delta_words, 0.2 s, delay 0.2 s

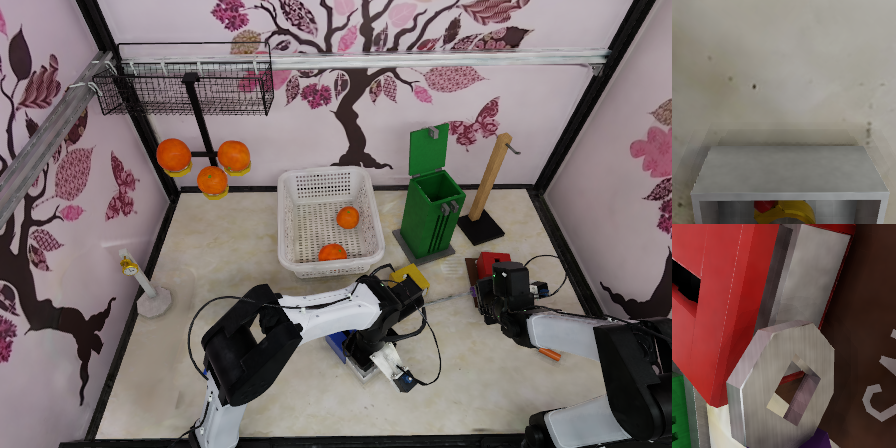R 353 820 493, 6 68 73, 22 70 -67, 24. L 65 825 327, 1 100 -3, -78 -1 -62, 41. Camera 873, 0 76 65, 100 1 0

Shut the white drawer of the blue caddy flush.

R right 0 close 24 L left 11 up 32 away 9 cw 1 tipright 1 open 51
